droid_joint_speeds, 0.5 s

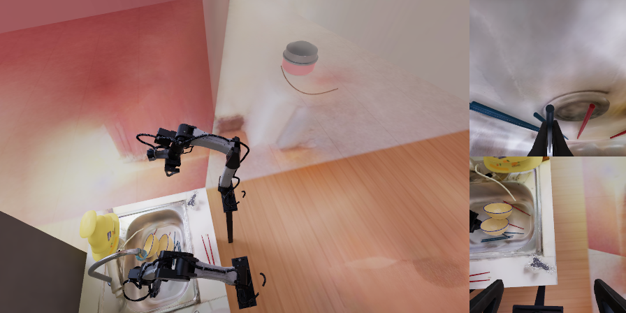R joints -13 78 99 -84 -7 -12, 277 -273 465, 47 1 -88, 1 -100 0, 93. L joints -12 144 91 -41 20 -77, 389 85 37, -14 -32 -94, 91 -42 1, 5. Camera 69 383 1334, -11 -60 -79, -98 18 0

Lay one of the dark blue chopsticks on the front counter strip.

[0.00, 0.00, 0.00, 0.00, 0.00, 0.00, 0.00, 0.00, 0.01, 0.01, 0.00, 0.00, 0.00, 1.00]
